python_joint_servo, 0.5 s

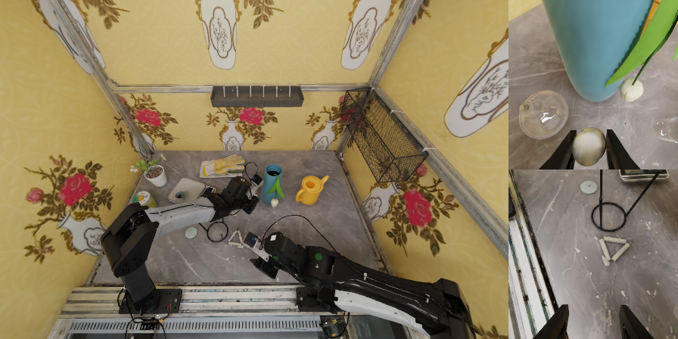R joints 65 50 32 -29 1 0, 120 -65 134, 31 61 -73, 90 -44 1, 46. L joints -47 107 70 -5 -1 -1, 353 -60 113, 52 -51 -68, -70 -71 -1, 27. Camera -60 -59 800, 64 0 -77, -1 -100 -1
right.servo_j([1.129, 0.871, 0.565, -0.505, 0.020, 0.004])
right.gripper.move(0.046)
left.servo_j([-0.814, 1.868, 1.222, -0.093, -0.025, -0.016])
left.gripper.move(0.027)

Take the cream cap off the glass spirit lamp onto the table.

right.servo_j([1.124, 0.861, 0.583, -0.520, 0.009, 0.011])
right.gripper.move(0.045)
left.servo_j([-0.875, 1.947, 0.996, 0.259, -0.008, 0.000])
left.gripper.move(0.000)
